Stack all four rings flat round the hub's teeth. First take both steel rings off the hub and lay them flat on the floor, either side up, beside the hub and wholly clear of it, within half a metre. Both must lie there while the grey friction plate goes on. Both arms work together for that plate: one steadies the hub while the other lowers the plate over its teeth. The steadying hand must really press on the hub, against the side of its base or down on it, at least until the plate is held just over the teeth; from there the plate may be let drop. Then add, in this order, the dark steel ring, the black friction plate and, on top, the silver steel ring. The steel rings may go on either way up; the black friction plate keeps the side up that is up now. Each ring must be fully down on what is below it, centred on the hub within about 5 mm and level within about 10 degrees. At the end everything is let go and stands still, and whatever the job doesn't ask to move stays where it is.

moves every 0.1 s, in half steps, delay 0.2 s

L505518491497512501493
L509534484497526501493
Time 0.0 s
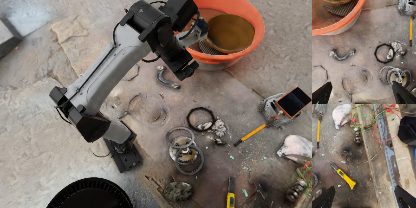C563 R596624231535591521556498417095 L522620349536591518553496415094

L516556472495544502484
L521562463495556497488
L525568459496568495480
L530572455495576493486
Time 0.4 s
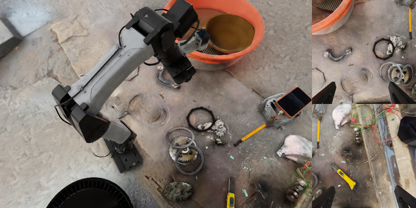C563 R596624231535591521556498417095 L523630346534594508540493409077

L534576453495580493479
L535578451493582492486
L537582452491584492479
L538586450490586494486
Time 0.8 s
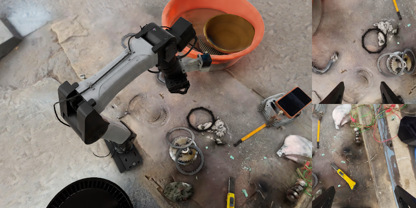C563 R596624231535591521556498417095 L526644339534594491506489401050

L538586446490588494485
L534584441489586491492
L531584442489586491500
L528586442486584492500
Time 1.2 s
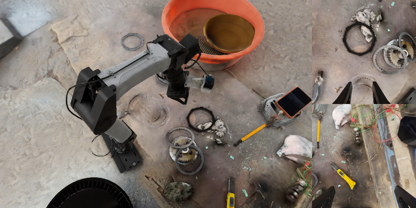C563 R596624231535591521556498417095 L530660331525593474467483407029

L524578445487578495500
L521568447487570495500
L514550455488556493500
L509538459487546495500
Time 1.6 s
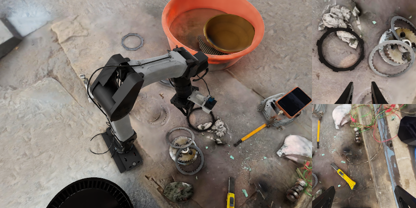C563 R596624231535591521556498417095 L534674324512592462434479427029

L504532461489528496500
L502534460489518499500
L502530460489508499500
L504528465488504500500
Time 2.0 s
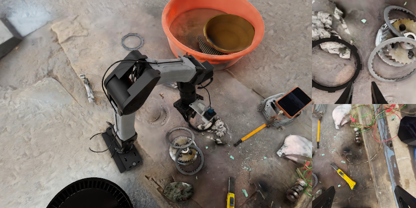C563 R596624231535591521556498417095 L535681320507591460422480441029

L502516471488502500500
L499506477489500503500
L497500477489500503500
L495498476488498505500
